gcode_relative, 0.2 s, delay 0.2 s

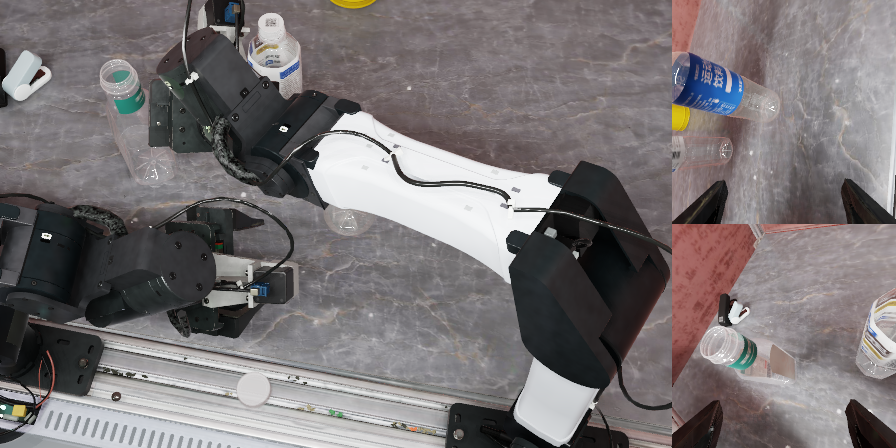R 257 120 202, 57 56 -61, 42 -83 -36, 83. L 113 33 135, 54 -52 -66, -82 -17 -55, 78. Camera -171 -105 847, 44 8 -90, 18 -98 1

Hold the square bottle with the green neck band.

T1 G91 G1 X-5.0 Y2.9 Z-20.0 A0.9 B-7.0 C5.5 S90.6
T2 G91 G1 X-24.1 Y-4.7 Z-6.2 A10.9 B4.9 C-10.8 S76.1
